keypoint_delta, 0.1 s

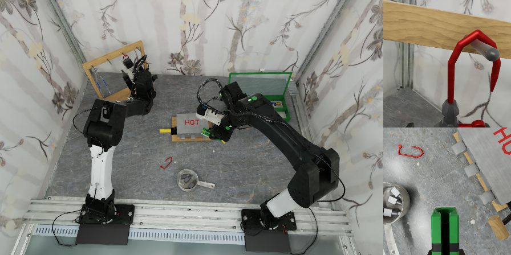R 90 713 409, -44 89 8, 43 13 89, 17. L -272 706 742, -59 -1 81, 80 -15 58, 52. Camera 903, 1 85 53, 100 -1 0

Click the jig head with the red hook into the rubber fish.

R500500500507503515493498485 L501501500497501498504499504
